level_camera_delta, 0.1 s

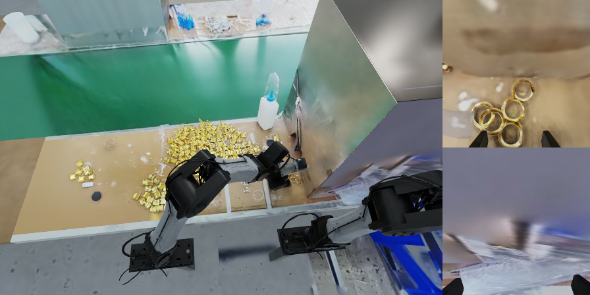R 556 616 252, -6 55 83, 100 -3 9, 95. L 232 818 333, 66 75 8, 11 0 -99, 50. Camera 840, -2 87 50, 100 2 0

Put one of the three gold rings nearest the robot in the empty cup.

R500500500 L502499499500501499499
